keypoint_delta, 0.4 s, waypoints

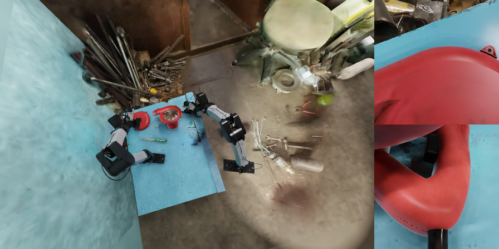R -75 851 320, -87 48 -5, 0 11 99, 12. L -464 829 263, 4 77 64, 99 4 -10, 61. Camera 885, -7 97 24, 100 7 0

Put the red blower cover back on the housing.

R500498501500501513500499490 L505510494509501495500505495
